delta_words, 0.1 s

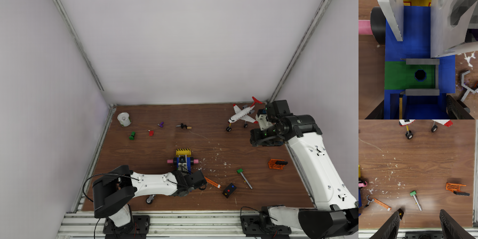R 319 624 385, -1 93 37, 100 1 0, 59. L -9 846 304, 2 86 51, 100 -3 1, 72. Camera 879, -3 77 64, 100 4 0

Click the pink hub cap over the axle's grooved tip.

R right 0 tipaway 0 open 1 L up 1 tipaway 0 open 16
